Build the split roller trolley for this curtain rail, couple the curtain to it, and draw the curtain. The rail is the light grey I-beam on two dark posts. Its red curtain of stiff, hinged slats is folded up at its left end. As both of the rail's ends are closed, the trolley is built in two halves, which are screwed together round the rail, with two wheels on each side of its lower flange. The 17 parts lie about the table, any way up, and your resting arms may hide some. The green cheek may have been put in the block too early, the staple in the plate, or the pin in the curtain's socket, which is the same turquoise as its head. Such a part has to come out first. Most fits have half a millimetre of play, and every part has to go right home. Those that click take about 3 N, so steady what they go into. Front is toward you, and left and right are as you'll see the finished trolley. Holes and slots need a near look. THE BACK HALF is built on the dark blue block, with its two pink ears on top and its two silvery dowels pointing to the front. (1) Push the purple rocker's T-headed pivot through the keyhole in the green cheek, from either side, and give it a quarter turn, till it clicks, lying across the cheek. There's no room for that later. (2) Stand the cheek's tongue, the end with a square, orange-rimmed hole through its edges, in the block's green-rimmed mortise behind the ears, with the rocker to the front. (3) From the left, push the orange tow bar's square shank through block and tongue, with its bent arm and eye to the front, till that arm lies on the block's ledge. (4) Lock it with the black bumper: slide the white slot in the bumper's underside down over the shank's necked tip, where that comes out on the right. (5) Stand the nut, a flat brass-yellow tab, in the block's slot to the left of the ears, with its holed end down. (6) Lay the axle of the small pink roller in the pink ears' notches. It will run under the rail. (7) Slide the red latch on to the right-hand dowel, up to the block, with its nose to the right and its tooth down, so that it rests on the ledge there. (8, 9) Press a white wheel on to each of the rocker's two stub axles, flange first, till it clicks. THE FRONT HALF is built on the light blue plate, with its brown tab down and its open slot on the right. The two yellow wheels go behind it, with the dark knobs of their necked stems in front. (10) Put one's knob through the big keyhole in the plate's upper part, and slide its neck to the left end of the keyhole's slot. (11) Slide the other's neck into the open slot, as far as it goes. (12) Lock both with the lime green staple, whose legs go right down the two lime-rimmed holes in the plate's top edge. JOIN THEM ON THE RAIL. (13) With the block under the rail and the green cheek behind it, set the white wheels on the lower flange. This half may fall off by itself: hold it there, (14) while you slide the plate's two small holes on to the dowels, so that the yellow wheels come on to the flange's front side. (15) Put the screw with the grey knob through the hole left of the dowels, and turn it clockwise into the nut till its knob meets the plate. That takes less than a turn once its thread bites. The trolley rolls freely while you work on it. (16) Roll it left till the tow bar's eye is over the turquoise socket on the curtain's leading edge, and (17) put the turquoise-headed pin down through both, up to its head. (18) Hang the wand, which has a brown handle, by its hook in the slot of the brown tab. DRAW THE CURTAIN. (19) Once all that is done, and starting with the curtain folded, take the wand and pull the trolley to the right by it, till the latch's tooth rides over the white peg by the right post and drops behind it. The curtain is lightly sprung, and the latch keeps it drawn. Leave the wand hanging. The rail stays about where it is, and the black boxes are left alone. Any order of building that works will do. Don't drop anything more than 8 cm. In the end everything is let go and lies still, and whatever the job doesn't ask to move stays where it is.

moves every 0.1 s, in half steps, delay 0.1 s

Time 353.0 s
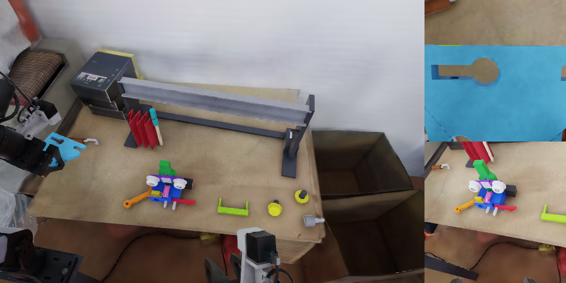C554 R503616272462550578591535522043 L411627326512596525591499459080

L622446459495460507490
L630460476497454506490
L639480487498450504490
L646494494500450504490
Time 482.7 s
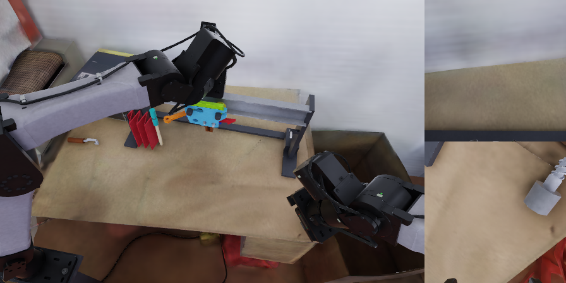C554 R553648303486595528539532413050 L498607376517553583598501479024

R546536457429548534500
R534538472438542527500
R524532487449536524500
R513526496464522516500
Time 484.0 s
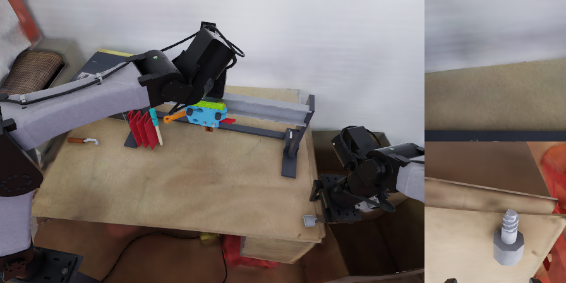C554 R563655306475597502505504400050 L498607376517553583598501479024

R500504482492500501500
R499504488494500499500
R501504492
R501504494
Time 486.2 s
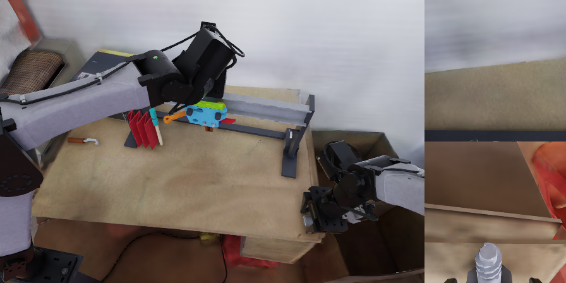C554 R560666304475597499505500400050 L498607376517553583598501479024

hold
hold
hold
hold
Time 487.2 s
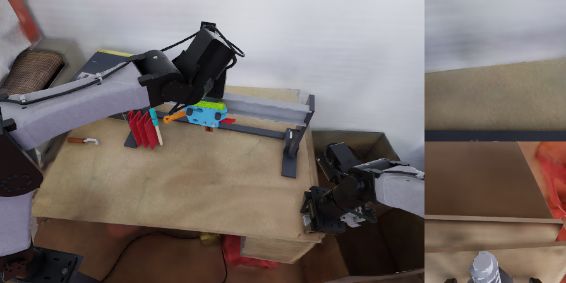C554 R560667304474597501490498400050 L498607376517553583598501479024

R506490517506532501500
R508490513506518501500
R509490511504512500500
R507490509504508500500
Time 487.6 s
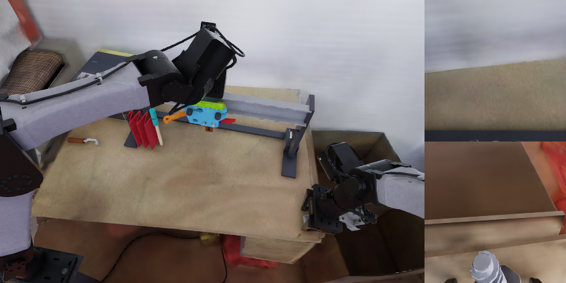C554 R560667306473596503481498402050 L498607376517553583598501479024

R507490509504506500500
R507490509504506499500
R503490506504504499500
R501492506
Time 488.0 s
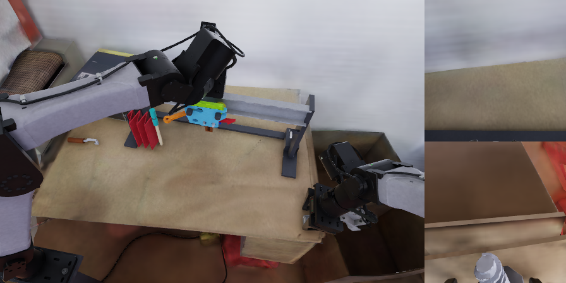C554 R560667306473596504479498402050 L498607376517553583598501479024

R501494504
R502498502
hold
hold
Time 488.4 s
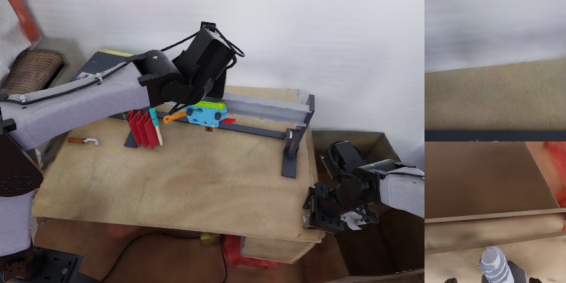C554 R561666306474596505479500402050 L498607376517553583598501479024

hold
hold
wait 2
R500498500500502502462
R500498500500502502462
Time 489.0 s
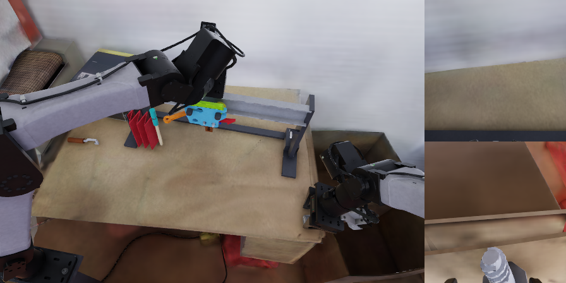C554 R561666306474596505479500402032 L498607376517553583598501479024

R500500500500502500480
R500500500500502500487
R500502500500502500487
R500502500500502500487
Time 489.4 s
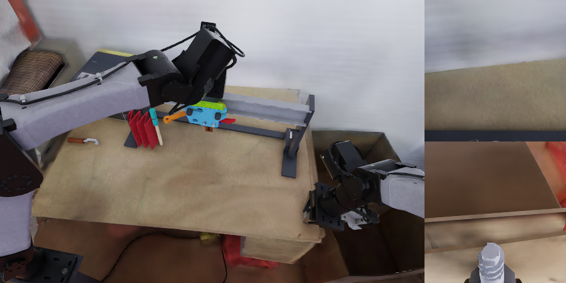C554 R561666307474596506479500402025 L498607376517553583598501479024

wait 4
R503492492496502500490
R507480489
R512464483494498499490
R515452480492496499490
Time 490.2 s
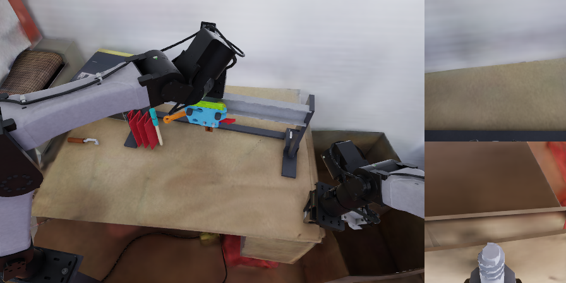C554 R561664306474596507478501402025 L498607376517553583598501479024

R508442467492478499490
R501436456494458499490
R479436445496432500490
R457438440496412500490
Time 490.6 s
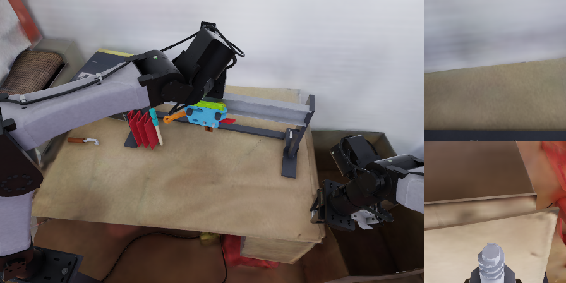C554 R563656303474597504484500401025 L498607376517553583598501479024

R428446449498398500490
R410454459498394502490
R398472475496394501490
R393490485494392499490
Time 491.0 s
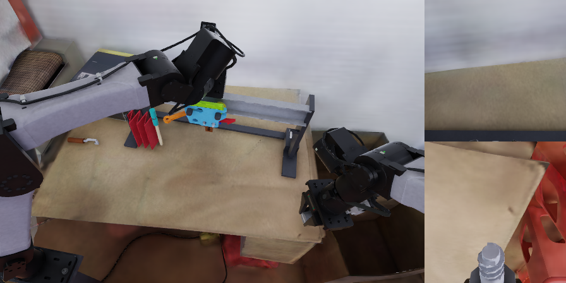C554 R549648300475597496528503404025 L498607376517553583598501479024

R392506497492392499490
R395514505492392499490
R407526519492392499490
R420536526492392499490
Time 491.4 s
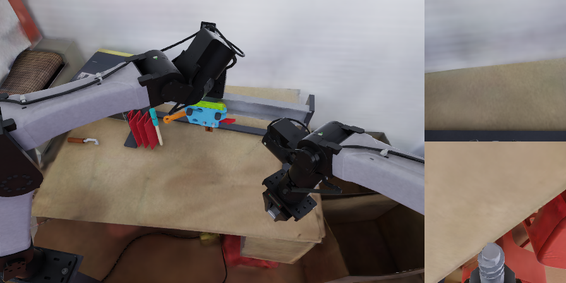C554 R531649304481597486567502426025 L498607376517553583598501479024

R444544529494404499490
R464548528494416499490
R485546520492442499490
R496542518492462497490
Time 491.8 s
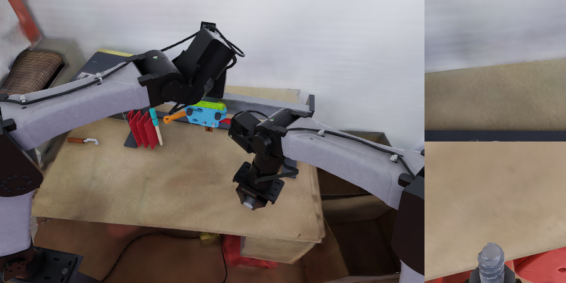C554 R522656312485597481587504451025 L498607376517553583598501479024

R505532507492474497490
R506522499492478497490
R507514495494480497490
R507512495494480497490
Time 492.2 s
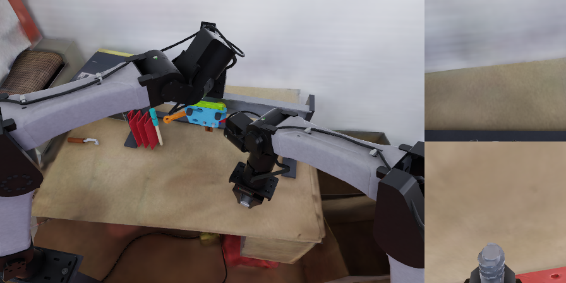C554 R521658313486597479589503454025 L498607376517553583598501479024

R505512495494480497490
R505512495492480497490
R507512495494482497490
R507510493494486497490
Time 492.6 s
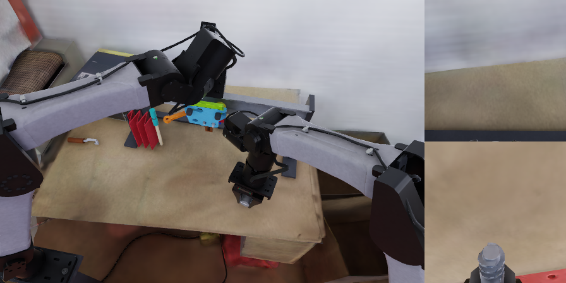C554 R522659313488597477591501459025 L498607376517553583598501479024

R507504493496490500490
R502500496498494500490
hold
hold
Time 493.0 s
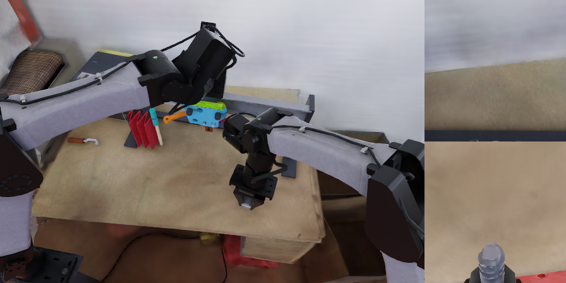C554 R522660312490596475593500463025 L498607376517553583598501479024

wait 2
R497514508508502499490
R492528513516502498490
R495536511519502496490
R497538506517502496490
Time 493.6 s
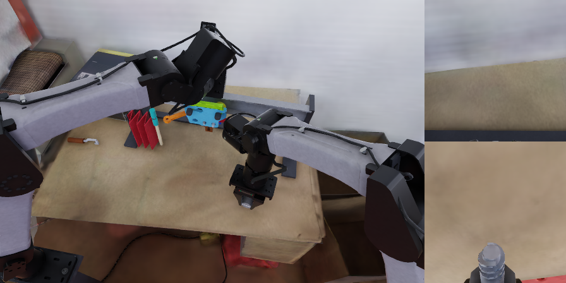C554 R523662313491597478593500463025 L498607376517553583598501479024

R494526501512502498490
R492518499510502497490
R492510501510504499490
R494508501508504499490
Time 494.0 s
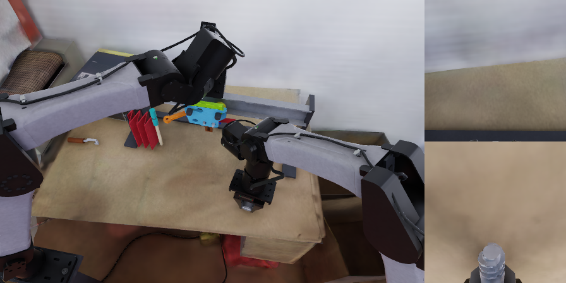C554 R523665312493598480593499464025 L498607376517553583598501479024

R494506501508504501490
R494504501508504501490
R494504501506504501490
R494502501506504501490
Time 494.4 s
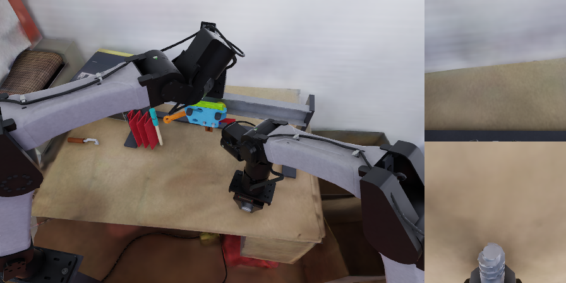C554 R523666312494598480593499464025 L498607376517553583598501479024

R494498501506504501490
R494498501506502503490
R494498501
R494498503
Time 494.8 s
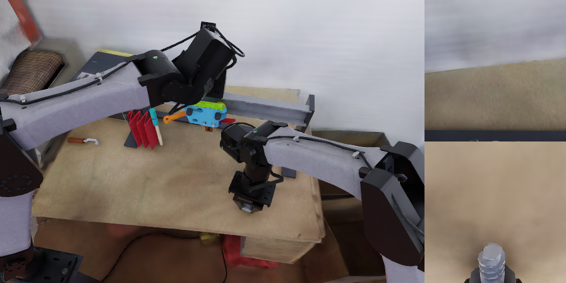C554 R523666312494598482593499462025 L498607376517553583598501479024

R494498501
R494498501
R496498501502500502515
R496498501500500502515
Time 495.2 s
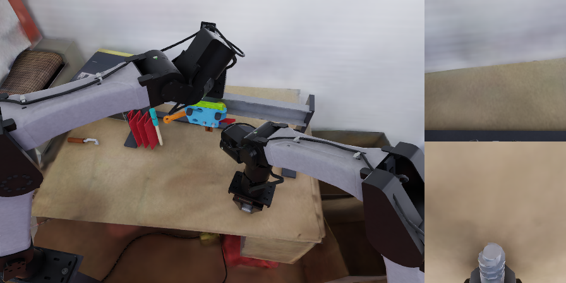C554 R523666312493598483593500463027 L498607376517553583598501479024

R498498502500500500512
R504496499
R504496499
R504496499
R513486496493500495500
R521478493487500492500
